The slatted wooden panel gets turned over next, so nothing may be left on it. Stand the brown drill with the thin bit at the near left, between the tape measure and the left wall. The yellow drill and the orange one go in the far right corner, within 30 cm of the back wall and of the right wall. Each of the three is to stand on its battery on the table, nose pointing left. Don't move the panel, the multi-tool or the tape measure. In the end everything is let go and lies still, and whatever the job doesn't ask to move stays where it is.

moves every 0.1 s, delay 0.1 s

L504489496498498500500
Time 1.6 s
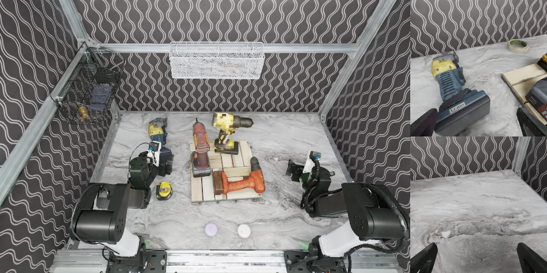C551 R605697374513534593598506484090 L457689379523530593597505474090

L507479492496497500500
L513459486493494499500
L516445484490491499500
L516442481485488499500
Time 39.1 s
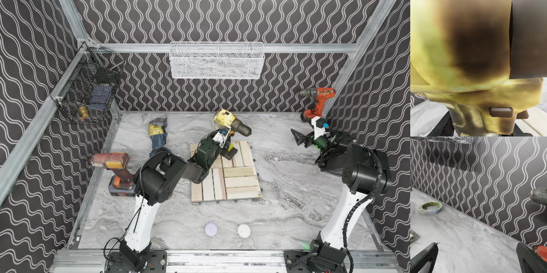C551 R607679412448502586585486551089 L525682402546511588585523452047

R501503500 L494426501520499480490
R502503501 L494426501521499480490
R502503501 L494427501521498480490
R502503501 L493427501521498481490
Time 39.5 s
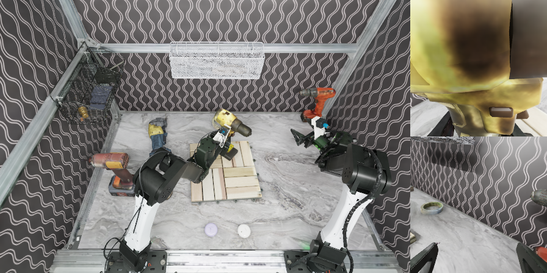C551 R607679411448501585584486552089 L526682402548511587584522451047

R502503501 L494428501521497481490
R491502494498497501500 L495425499522506482490
R480501487499492501500 L497429497522514483490
R470501481499489501500 L497434496522522485490
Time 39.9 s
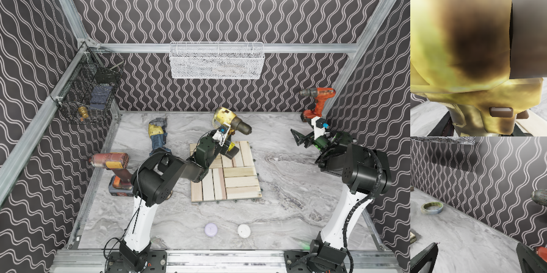C551 R606679411447502585584486553089 L526678402551509586584519448047

R462497480500486501500 L499443495520525487490
R460494481501485500500 L502450493519528489490
R461493482502484500500 L507455491518530490490
R462495483502485500500 L512458489518532491490
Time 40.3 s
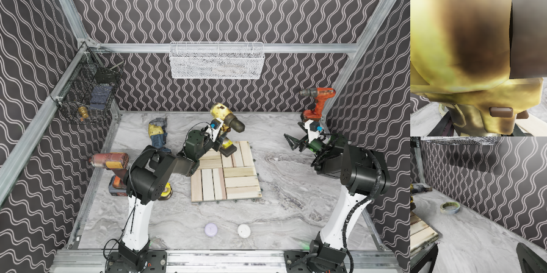C551 R596680405437502577577488563089 L522676403567507574573512433047

R463499484501485501500 L515462489517534492490
R462500484501485501500 L516469491516534494490
R462501486501485501500 L514482492513533496490
R462503487500485501500 L511500494510532499490
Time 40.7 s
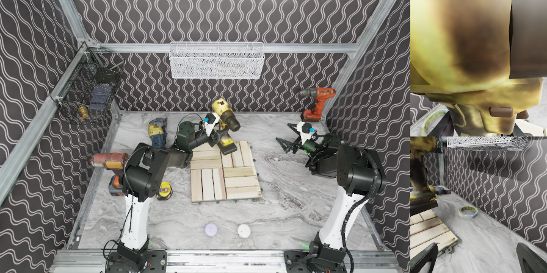C551 R584679401425501566566488574089 L524667400585500552552511415047

R463506488499485501500 L508518496505531501490
R463509490499485501500 L506530498502529503490
R464512492498485501500 L504539500500524504490
R464514494498485501500 L503544501498519504490
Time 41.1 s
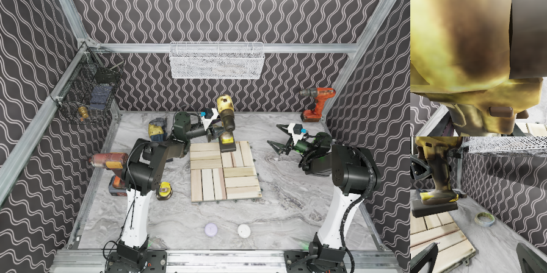C551 R572678397416499554554487583089 L526663398597496524524516404047

R465514496498485501500 L503549503498512503490
R465513496498486501500 L502555506497506502490
R466513496498486501500 L501557508497502502490
R469513496498487501500 L500555510497499501490
